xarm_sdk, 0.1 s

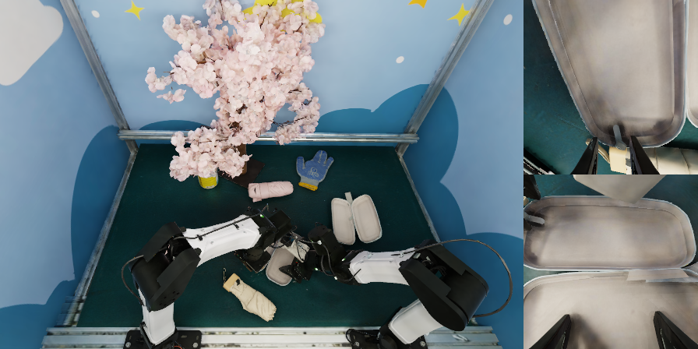R 238 -47 18, 32 63 -70, 88 -47 -1, 79. L 220 84 51, 11 16 -98, -66 -73 -20, 28. Camera -122 67 891, 63 -3 -78, -1 -100 3
right.set_servo_cartesian([238.1, -46.5, 17.9, -178.9, -45.2, 61.3])
right.set_gripper_position(737)
left.set_servo_cartesian([219.8, 84.3, 51.4, -168.7, 1.6, -42.0])
left.set_gripper_position(262)

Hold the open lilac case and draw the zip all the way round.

right.set_servo_cartesian([223.1, -62.2, -2.6, -177.7, -41.1, 60.1])
right.set_gripper_position(746)
left.set_servo_cartesian([229.3, 94.3, 53.1, -170.1, 0.8, -54.1])
left.set_gripper_position(265)
